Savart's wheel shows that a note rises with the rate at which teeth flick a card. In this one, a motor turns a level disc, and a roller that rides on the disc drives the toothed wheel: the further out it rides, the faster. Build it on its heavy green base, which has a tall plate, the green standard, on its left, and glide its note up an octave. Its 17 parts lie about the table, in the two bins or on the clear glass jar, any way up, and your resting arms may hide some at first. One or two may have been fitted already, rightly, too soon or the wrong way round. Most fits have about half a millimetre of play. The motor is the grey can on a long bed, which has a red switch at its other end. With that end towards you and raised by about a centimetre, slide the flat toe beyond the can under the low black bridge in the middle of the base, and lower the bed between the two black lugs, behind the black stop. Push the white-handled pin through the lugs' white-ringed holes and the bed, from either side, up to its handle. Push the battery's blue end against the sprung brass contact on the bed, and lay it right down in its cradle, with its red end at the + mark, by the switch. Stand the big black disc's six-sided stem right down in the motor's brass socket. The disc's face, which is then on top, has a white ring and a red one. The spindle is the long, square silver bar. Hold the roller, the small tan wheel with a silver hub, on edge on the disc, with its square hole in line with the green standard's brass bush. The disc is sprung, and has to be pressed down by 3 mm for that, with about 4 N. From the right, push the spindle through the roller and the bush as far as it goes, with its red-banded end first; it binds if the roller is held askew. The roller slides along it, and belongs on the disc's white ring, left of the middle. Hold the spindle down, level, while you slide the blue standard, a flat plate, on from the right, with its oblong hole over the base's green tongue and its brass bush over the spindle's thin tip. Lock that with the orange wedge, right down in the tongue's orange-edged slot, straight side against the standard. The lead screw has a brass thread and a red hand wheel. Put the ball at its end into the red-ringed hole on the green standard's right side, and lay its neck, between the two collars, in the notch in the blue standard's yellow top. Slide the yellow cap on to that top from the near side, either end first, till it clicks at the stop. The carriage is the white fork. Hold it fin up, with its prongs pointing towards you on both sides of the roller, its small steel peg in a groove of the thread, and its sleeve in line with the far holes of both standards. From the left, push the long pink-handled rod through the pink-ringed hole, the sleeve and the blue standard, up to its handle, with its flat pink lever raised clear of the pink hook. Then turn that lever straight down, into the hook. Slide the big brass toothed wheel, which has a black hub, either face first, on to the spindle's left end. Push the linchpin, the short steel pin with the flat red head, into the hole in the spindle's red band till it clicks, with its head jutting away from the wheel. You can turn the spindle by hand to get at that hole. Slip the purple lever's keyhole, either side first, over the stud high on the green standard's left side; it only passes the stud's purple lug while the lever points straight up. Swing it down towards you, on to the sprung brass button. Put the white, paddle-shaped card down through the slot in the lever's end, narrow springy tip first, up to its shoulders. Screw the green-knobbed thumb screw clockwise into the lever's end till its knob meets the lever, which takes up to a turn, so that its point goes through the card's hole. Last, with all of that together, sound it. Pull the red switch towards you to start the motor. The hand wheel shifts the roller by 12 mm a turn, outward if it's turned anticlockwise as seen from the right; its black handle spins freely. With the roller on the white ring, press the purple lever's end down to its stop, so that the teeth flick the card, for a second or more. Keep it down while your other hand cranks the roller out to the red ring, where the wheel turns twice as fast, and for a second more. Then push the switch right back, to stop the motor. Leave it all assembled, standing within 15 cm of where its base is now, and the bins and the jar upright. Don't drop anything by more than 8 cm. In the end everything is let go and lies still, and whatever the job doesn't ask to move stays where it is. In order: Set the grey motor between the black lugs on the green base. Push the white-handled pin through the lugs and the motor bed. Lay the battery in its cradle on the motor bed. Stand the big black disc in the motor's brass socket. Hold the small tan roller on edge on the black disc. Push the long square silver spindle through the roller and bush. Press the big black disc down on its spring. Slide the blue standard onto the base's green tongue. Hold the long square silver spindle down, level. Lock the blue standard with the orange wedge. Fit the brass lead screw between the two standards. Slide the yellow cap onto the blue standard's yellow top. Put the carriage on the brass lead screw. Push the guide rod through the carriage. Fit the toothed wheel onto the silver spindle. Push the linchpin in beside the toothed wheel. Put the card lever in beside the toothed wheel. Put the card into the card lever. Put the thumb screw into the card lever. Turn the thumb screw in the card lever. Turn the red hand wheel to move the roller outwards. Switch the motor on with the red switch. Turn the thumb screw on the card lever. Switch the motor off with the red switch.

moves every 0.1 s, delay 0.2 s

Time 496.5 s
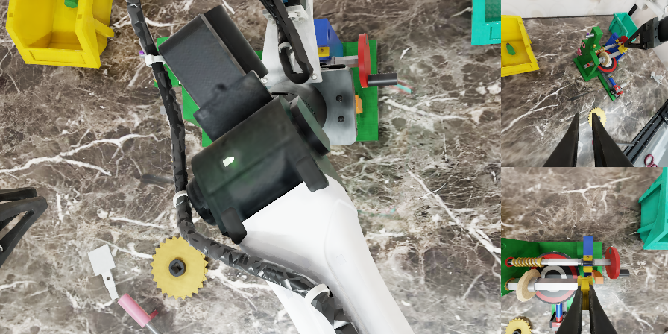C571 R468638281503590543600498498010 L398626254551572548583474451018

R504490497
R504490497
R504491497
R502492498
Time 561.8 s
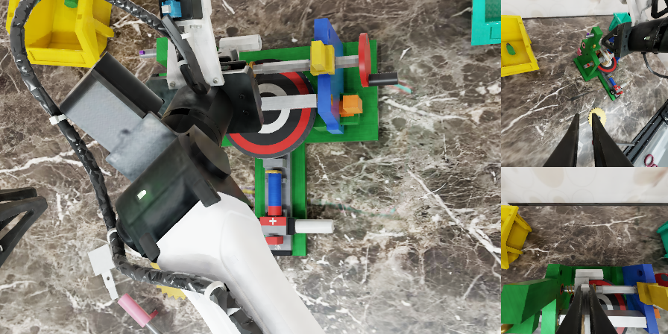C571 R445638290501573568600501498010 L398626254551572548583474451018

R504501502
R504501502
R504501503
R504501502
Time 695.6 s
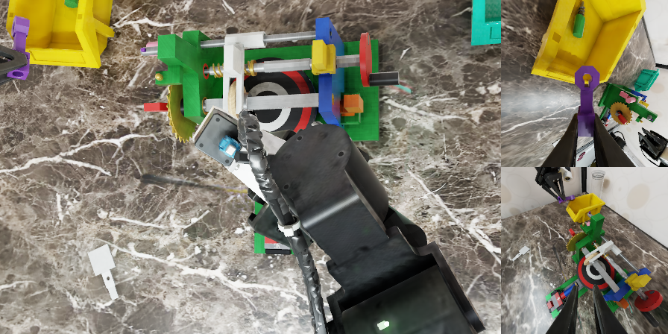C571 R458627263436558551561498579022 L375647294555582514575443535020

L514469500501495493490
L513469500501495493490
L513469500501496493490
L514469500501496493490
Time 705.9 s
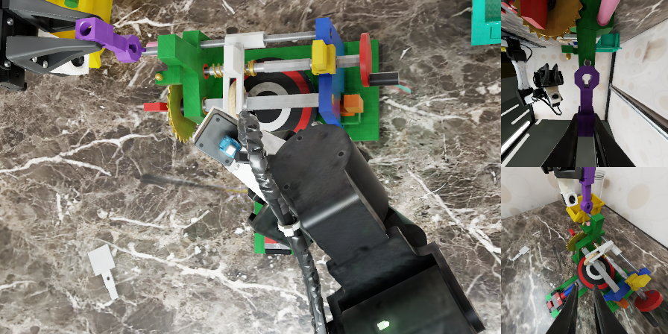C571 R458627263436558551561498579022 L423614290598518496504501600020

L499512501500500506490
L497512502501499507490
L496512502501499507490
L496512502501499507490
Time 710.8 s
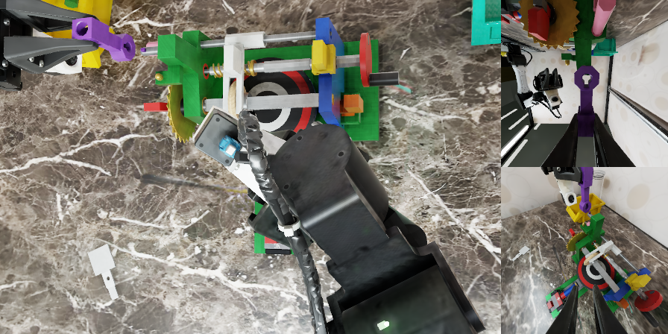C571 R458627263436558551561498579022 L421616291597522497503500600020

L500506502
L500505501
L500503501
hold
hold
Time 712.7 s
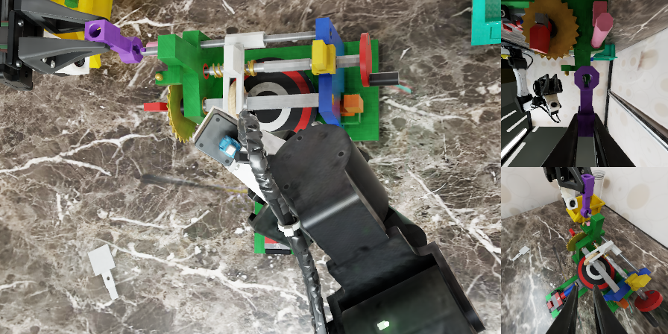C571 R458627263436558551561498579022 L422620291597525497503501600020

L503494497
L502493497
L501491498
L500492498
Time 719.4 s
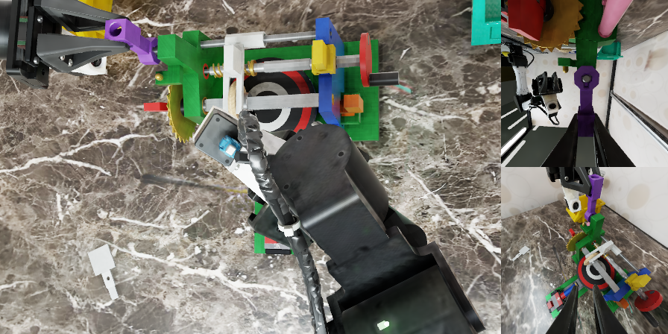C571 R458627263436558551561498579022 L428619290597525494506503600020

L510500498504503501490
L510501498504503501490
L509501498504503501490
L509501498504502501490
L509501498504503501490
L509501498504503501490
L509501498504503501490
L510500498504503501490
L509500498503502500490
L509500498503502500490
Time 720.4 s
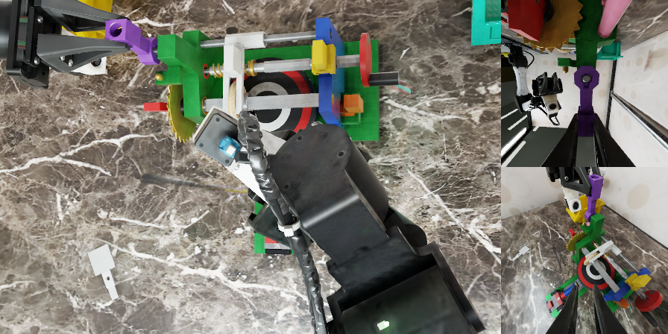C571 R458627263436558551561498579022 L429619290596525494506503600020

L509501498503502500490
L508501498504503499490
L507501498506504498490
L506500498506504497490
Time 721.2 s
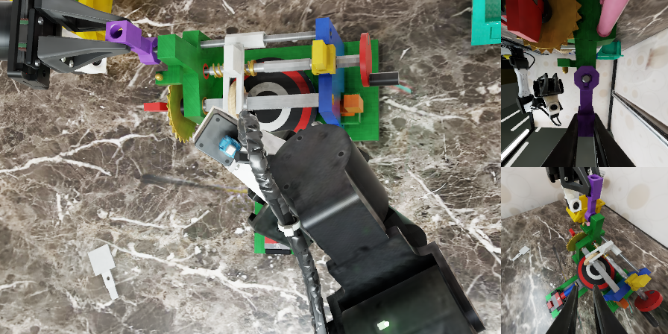C571 R458627263436558551561498579022 L429619290596526493507500600020

L505500499504503496490
L505500499504503496490
L505500499503503497490
L505500500503502497490
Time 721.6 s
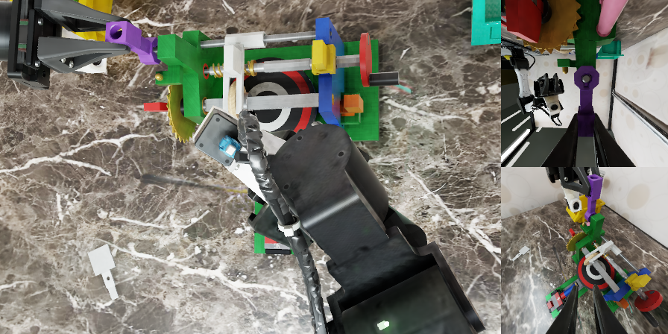C571 R458627263436558551561498579022 L429619290597525493507500600020

L505500500503502497490
L505500500503502497490
L505500500503502497490
L505500500503502497490
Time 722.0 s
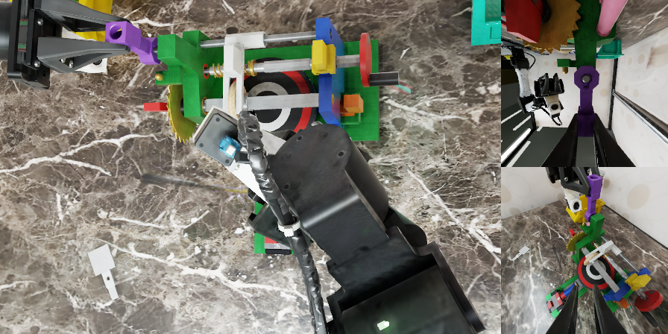C571 R458627263436558551561498579022 L429619290597525493507500600020

L505500499503502497490
L505500500503502497490
L505500500503502498490
L505500500503502498490
L505500500503502498490
L505500500503502498490
L505500500503502498490
L507500500502502498490
L508500501500502498490
L509500502499501498490
L510500502497501498490
L511500501500501498490
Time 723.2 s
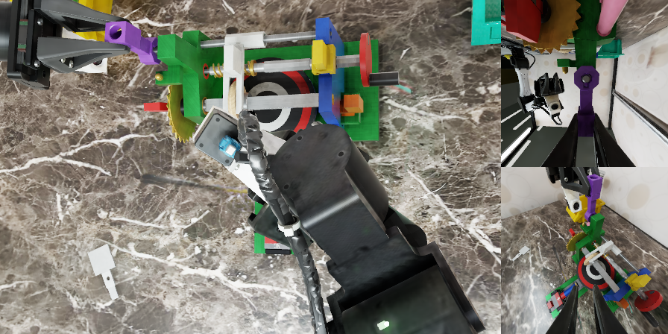C571 R458627263436558551561498579022 L429619290597524493507500600020

L512500499503501498490
L512500497505501498490
L512500496507501500490
L511500496505501501490
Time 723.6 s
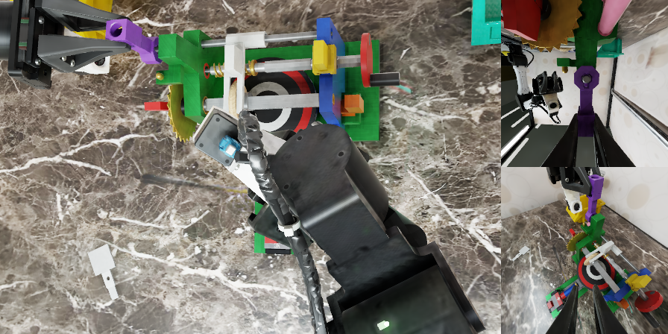C571 R458627263436558551561498579022 L429619290598521494506500600020

L511500497503502501490
L510500498502502502490
L510500498502502502490
L510500498502502502490
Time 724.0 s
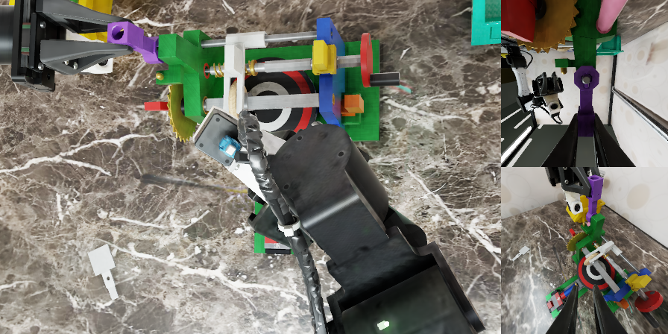C571 R458627263436558551561498579022 L429619290598521495506498600020

L509500498
L509500498
L509500498
L509500498
L509500498
L509500498
L508500498
L508500498
L508500498
L508500498
L508500498
L508500498
L508500498
L508500498
L508500498
L507500496506500502490
L505500494510498502490
L505500493514498502490
L506500493515498502490
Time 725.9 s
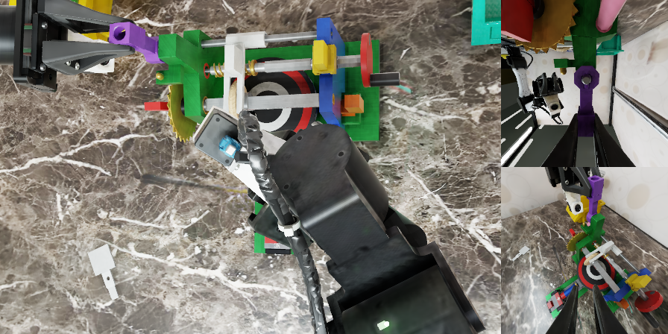C571 R458627263436558551561498579022 L430619289598521496506492600020

L506500494513499502490
L506501493514499503490
L506501493514499503490
L506502492515499503490
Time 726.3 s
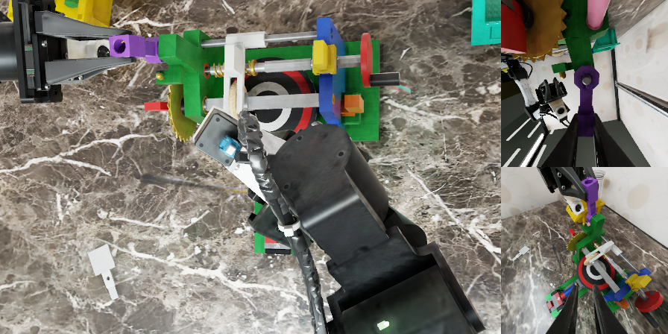C571 R458627263436558551561498579022 L430619287598520500505477597020

L506501495510499503490
L505500497505499503490
L505500498502499503490
L505500498502499503490
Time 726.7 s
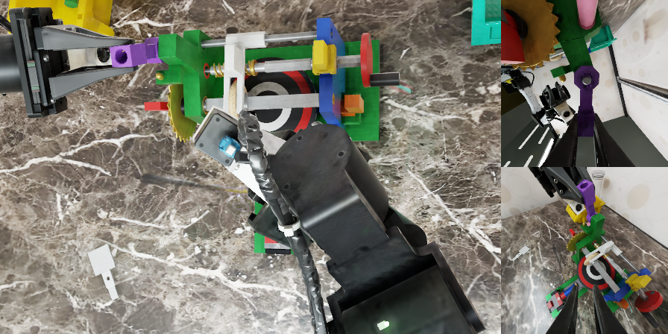C571 R458627263436558551561498579022 L430620285598520502504466594020

L505500498502499503490
L505500498501499503490
L505500498501499503490
L505500498501499503490
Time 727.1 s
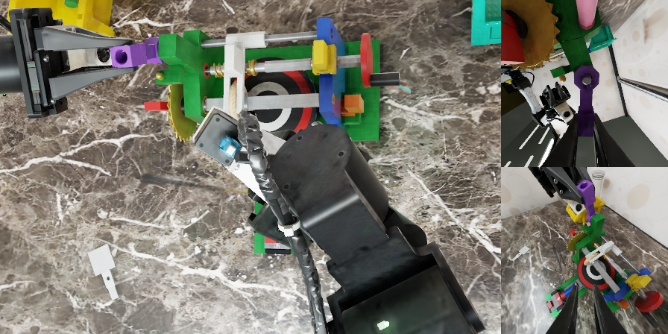C571 R458627263436558551561498579022 L430620285598520503504466594020

L505500498501499503490
L505500498501499503490
L505500498501499503490
L505500498501499503490
L505500498501499503490
L504501496508499503490
L502503493514499503490
L502504491519499503490
L502504491520498503490
L501505491520498503490
L501505491519498503490
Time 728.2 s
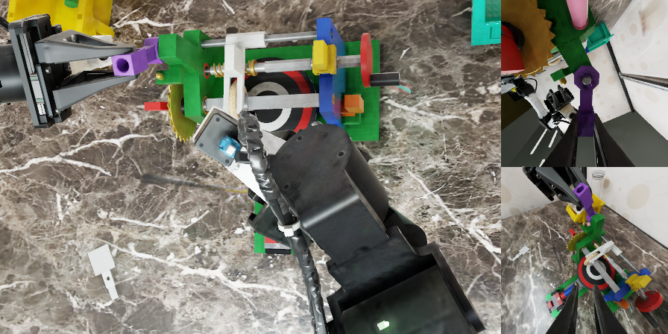C571 R458627263436558551561498579022 L430621283598519506505450587020

L500506492519498502490
L500506492519498502490
L500506493519497502490
L499506493518497502490
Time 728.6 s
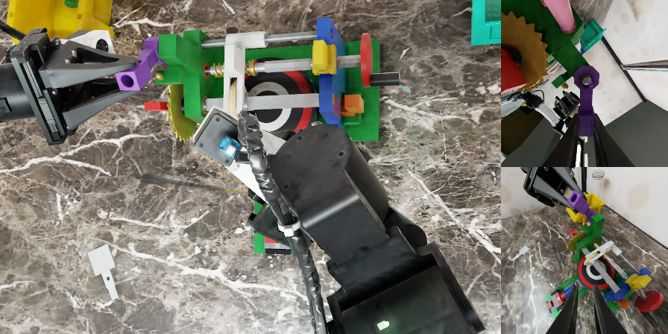C571 R458627263436558551561498579022 L430623281598518509505434575020

L499507494518497502490
L499507494518497501490
L499507494518497501490
L499507495518497501490
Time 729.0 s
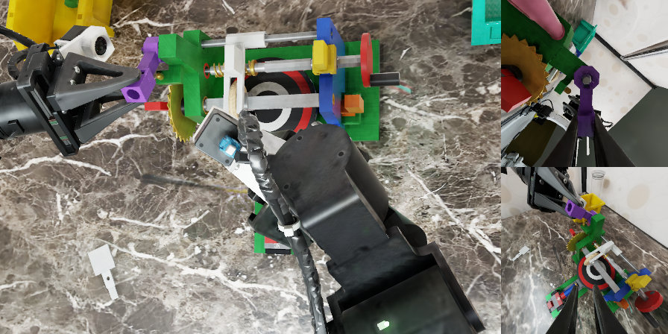C571 R458627263436558551561498579022 L430626279598515514505417556020

L499508495517497501490
L499508496517498501490
L498508496517498501490
L498508497517499500490
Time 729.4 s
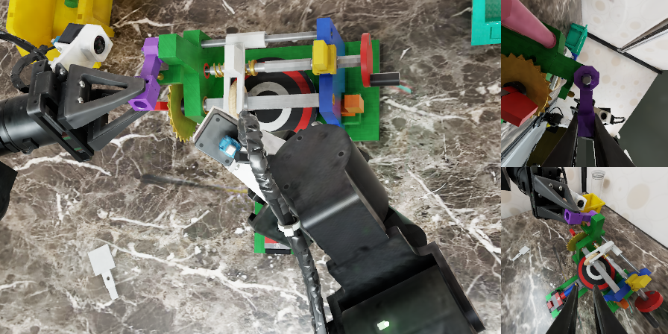C571 R458627263436558551561498579022 L430629278598512518504407537020

L498506497513499500490
L497506498513500500490
L497507498514500500490
L497506498512500500490
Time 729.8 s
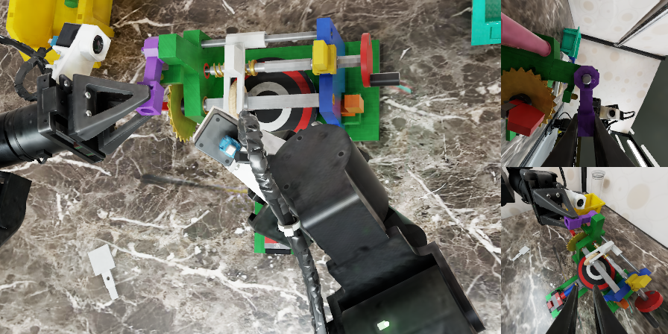C571 R458627263436558551561498579022 L430631277598509520504403522020

L498504498507500500490
L498501499
L497501499
L498501499
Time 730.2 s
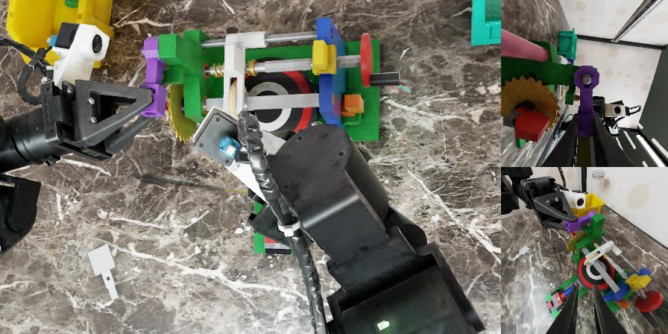C571 R458627263436558551561498579022 L430633277598506521504401511020

L498501499
L498501499
L498501499
L498500499
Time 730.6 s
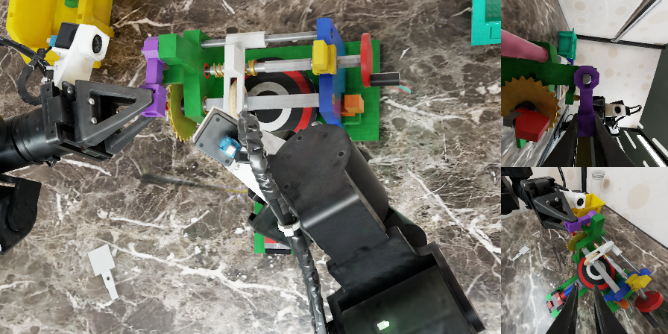C571 R458627263436558551561498579022 L430633277598506521504401510020

L498500499
L498500499
L498500499
L498501499
L498500499
L498500499
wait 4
L498500499499500500522
L498500499499500500522
L498500499499500500519
L497494508502496500500
L497492511504495500500
L497492511504495500500
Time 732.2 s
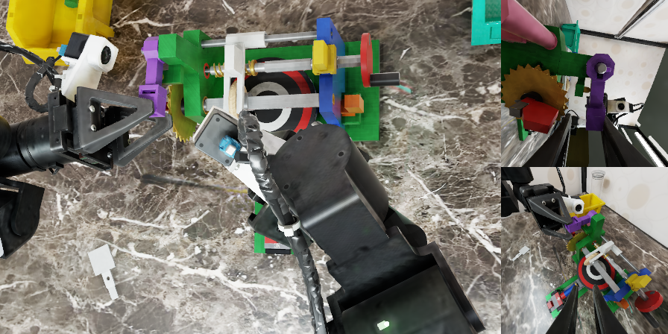C571 R458627263436558551561498579022 L430635274598507517504401514040

L497492510504495500500
L498493509503496500500
L499493507503497500500
L499493505503498500500
L499495502
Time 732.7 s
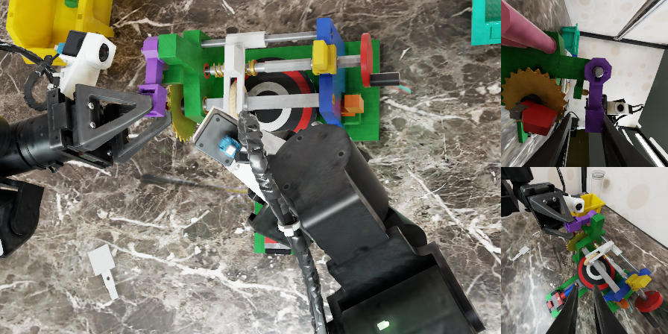C571 R458627263436558551561498579022 L430634276598507519504401513040

L500497500
L500497500
L500497499
L500497499
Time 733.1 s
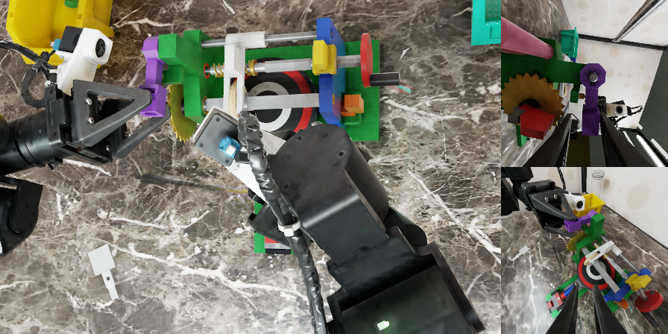C571 R458627263436558551561498579022 L430634277598507521504401512040

L500497499
L500498499
hold
hold
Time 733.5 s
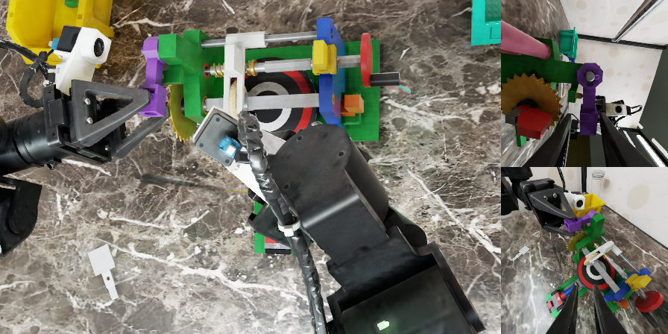C571 R458627263436558551561498579022 L430633277598506521504401511040

hold
L486500496
L473499493
L464500484
L463504474
L481511471491500504500
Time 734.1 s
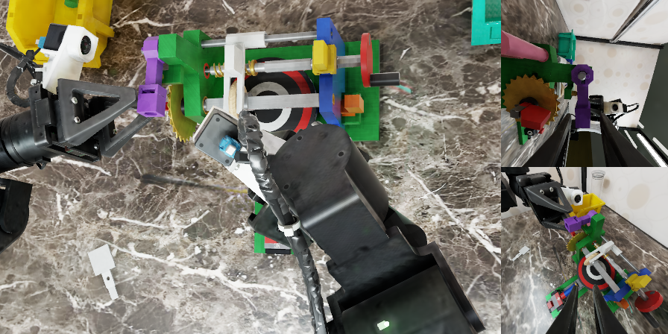C571 R458627263436558551561498579022 L425631277597505523503400509040

L498514475486498508500
L503516481485494512500
L501522485483491516500
L495530488483489519515
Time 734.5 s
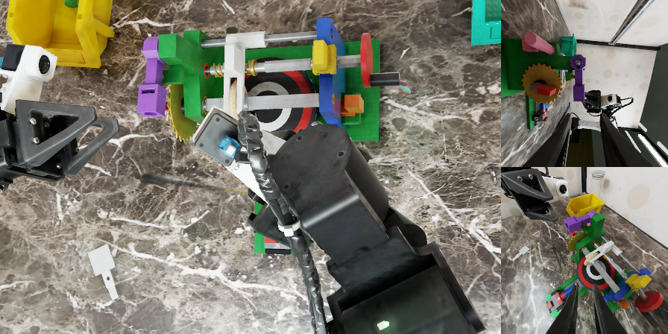C571 R458627263436558551561498579022 L418628271596511527508401510040

L492533488483489521515
L490535484484491523508
L489536481484492524500
L488537477485494524500
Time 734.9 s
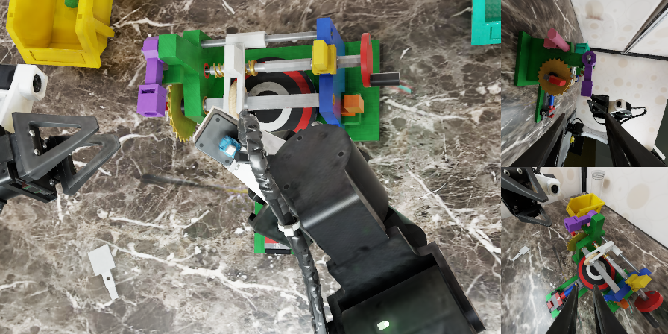C571 R458627263436558551561498579022 L417631269590527534522404519055

L487538474485495524500
L485538471485496525500
L484537470486497525500
L482536468486499525500
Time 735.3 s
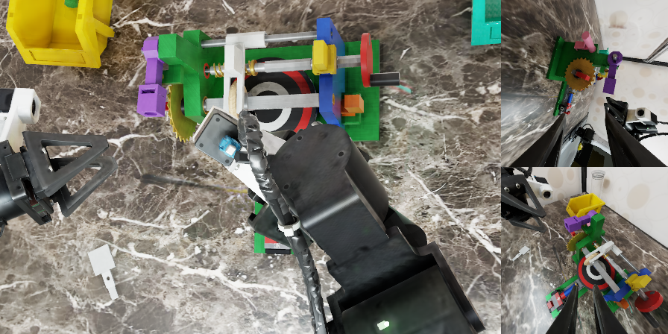C571 R458627263436558551561498579022 L413638264579549537541413529055

L481535467486499525500
L479535465486500525500
L479534464486501525500
L477533462485502525500
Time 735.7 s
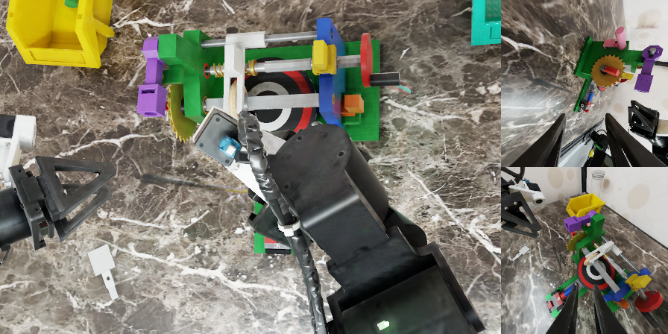C571 R458627263436558551561498579022 L408645257564569534559427536055

L476534460484503525500
L475533459483503525500
L474531458483503525500
L472529458483504525500
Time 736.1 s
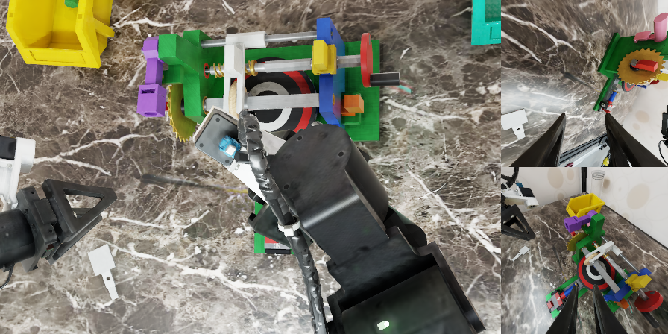C571 R458627263436558551561498579022 L401652248545585527575448540055

L472528459483504524500
L477524465485503519500
L479522467485503517500
L480521468485503516500
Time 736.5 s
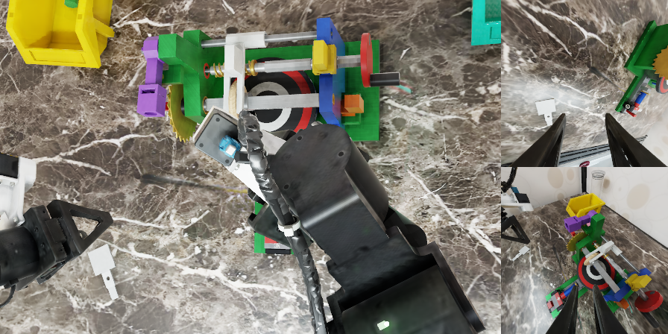C571 R458627263436558551561498579022 L396656243530593520585465540055

L480520468485502516500
L483519470485502514500
L484519472485502512500
L485519474485501512500
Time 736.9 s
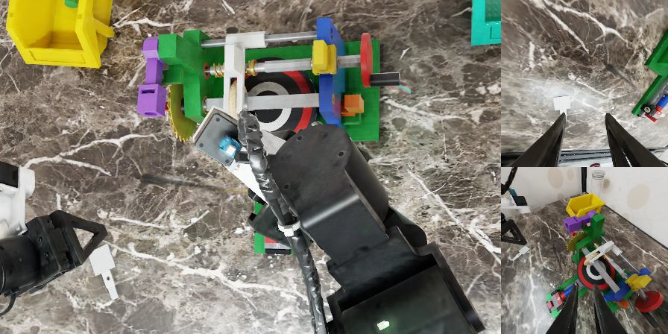C571 R458627263436558551561498579022 L392657239518597515589477539055

L485519475485501512500
L486518475484501512500
L485517476485501512500
L487514478486501510500
